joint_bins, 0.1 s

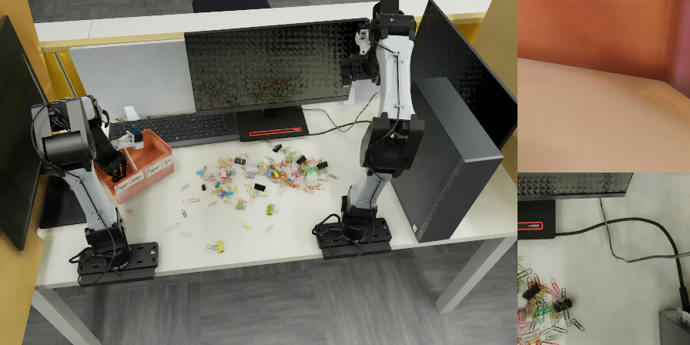R joints -13 76 97 -84 -5 -11, 270 -359 313, 47 -2 -88, -2 -100 1, 95. L joints 9 95 59 -61 10 63, 251 321 56, -8 -19 -98, -79 -59 18, 31. Camera -559 16 977, 64 -8 -76, -12 -99 0

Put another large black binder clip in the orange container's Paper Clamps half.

128 128 128 128 128 128 255 128 130 126 129 128 128 55
